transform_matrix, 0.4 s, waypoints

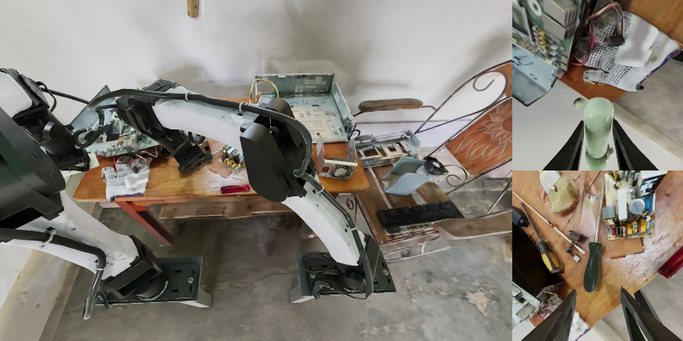R 313 166 92, 38 -8 -92, -72 -65 -24, 57. L 276 445 115, 16 19 -97, -81 -54 -24, 35. Camera -81 5 560, 58 -4 -81, -4 -100 2
right matrix: 0.578 -0.724 0.376 0.313 -0.759 -0.646 -0.078 0.166 0.299 -0.241 -0.923 0.092; gripper: 0.057
left matrix: 0.569 -0.806 0.161 0.276 -0.820 -0.540 0.192 0.445 -0.068 -0.241 -0.968 0.115; gripper: 0.035

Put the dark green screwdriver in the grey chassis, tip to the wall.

right matrix: 0.549 -0.738 0.391 0.316 -0.782 -0.619 -0.072 0.181 0.295 -0.267 -0.917 0.088
left matrix: 0.563 -0.807 0.179 0.279 -0.823 -0.531 0.202 0.461 -0.068 -0.261 -0.963 0.127; gripper: 0.000
